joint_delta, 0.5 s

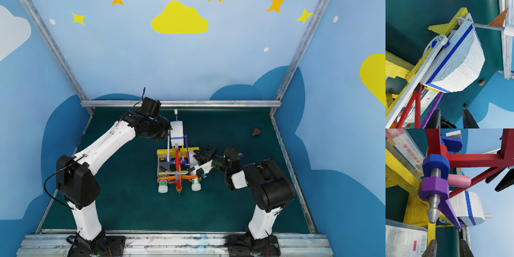R joints 18 102 30 62 -43 -81, 355 -83 114, 49 86 -15, 32 -3 95, 24. L joints -28 109 102 -47 11 -84, 427 43 197, 42 -43 -80, 65 -47 60, 24. Camera -99 -61 871, 63 -1 -78, -1 -100 0

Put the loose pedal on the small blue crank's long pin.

R476415574275590680501 L500500500500500500499
